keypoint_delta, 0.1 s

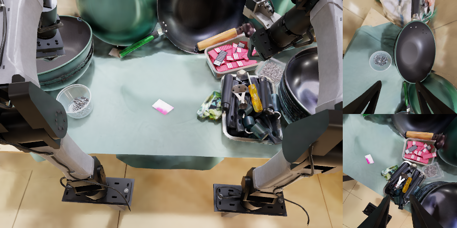R 226 422 436, -18 91 37, 86 -4 51, 42. L -345 420 457, -46 86 24, -34 -41 85, 71. Camera 711, -1 86 50, 100 1 0

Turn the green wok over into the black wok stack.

done
